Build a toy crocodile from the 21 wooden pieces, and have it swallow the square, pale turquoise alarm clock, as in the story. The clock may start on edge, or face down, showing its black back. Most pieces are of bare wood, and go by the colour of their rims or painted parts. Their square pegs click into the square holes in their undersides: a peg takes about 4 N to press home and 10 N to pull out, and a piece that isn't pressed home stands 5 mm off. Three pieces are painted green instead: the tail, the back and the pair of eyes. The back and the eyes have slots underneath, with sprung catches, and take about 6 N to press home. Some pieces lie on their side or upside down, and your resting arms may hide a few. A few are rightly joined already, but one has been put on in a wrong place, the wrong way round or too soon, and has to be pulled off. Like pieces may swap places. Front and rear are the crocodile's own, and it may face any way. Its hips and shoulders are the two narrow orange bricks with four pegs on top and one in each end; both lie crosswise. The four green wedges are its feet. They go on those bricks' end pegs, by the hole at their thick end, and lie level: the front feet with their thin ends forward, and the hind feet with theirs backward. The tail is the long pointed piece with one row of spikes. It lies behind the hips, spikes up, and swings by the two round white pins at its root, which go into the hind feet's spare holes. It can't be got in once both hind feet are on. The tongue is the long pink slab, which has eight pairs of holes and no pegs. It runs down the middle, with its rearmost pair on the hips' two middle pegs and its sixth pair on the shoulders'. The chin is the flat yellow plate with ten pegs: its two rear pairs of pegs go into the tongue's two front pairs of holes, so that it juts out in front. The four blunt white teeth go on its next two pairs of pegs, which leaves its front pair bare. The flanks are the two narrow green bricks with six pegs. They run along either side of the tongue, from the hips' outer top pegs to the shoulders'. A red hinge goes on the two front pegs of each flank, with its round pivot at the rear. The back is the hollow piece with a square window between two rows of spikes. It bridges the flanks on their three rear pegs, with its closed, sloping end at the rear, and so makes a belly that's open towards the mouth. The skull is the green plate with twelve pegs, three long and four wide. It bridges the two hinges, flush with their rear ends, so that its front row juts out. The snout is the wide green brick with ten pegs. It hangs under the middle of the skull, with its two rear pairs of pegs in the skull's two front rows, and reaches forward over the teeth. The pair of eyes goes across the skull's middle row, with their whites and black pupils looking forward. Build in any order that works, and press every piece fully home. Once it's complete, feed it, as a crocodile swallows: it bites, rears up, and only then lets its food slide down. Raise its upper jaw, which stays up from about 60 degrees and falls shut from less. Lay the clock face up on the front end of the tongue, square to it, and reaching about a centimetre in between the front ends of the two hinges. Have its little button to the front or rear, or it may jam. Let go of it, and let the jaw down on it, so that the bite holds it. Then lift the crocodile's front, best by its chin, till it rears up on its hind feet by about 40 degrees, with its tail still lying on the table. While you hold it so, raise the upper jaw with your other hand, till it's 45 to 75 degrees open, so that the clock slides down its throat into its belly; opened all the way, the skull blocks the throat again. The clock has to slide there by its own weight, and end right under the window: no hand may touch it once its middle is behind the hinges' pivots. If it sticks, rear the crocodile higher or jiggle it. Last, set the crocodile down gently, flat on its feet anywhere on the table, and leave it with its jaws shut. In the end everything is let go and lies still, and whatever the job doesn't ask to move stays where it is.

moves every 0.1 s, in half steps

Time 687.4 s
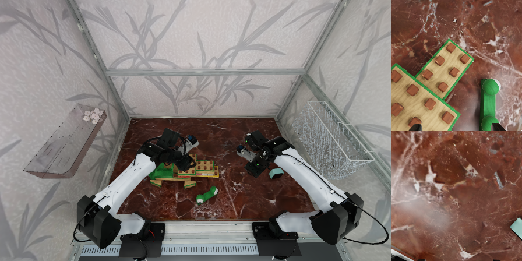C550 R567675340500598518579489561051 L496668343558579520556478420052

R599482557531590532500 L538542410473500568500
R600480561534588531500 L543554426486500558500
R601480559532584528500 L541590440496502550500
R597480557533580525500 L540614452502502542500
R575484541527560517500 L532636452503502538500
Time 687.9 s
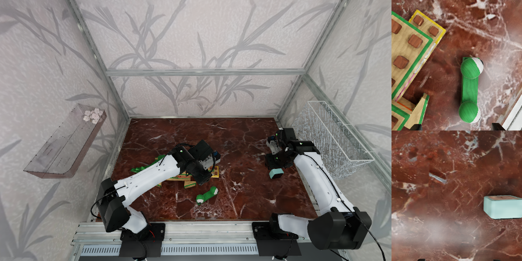C550 R592676347503596529600495505051 L509679329533594511554492416052

R553484529522540511500 L528652451501504537500
R524482520518520509500 L519640455498504533500
R506482518517510506500 L513624462498504526500
R498482516516504504500 L494588472497502520500
R496482516516502504500 L483562477496502516500
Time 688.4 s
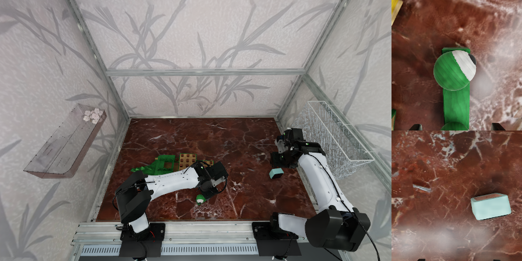C550 R597676348504595531600498493051 L514702321517598508550498413052

R496480516516502504500 L479538485497500512500
R496482516514502503500 L481526487497500512500
R497484514512502503500 L481522487497500512500
R498488510508502502500 L479522485497500512500
R499492506 L479520485497500512500
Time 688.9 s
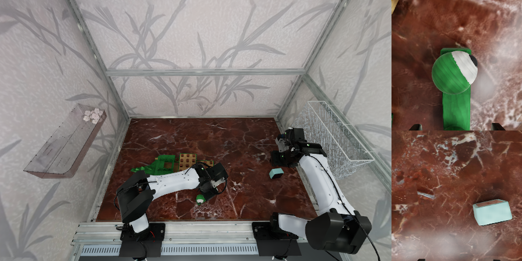C550 R597674350503593536600500492051 L514704321517598508550499413052

R499496504 L479520485497500512500
L481518487496500509500
L482514489496500509500
L487508493497500505500
L493504496
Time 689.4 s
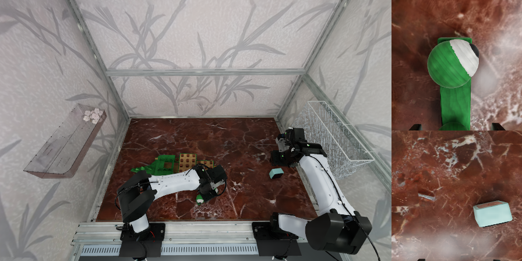C550 R597674350503593537600500491051 L512706319513599507550499413052

L497502497
hold
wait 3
L507506504503500497500
L517516508504500493500
L518530511504500493500
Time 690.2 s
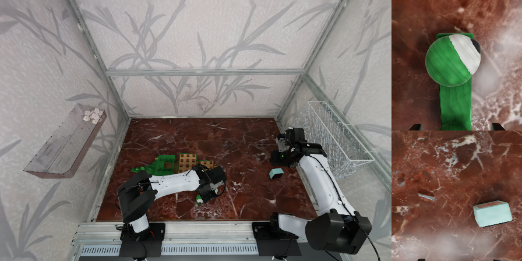C550 R597674350503593537600500491051 L511708319513599507550499413052

L520542511504498493500
L516544510
L515542508503500497500
L511530507503500497500
L507524506500500498500
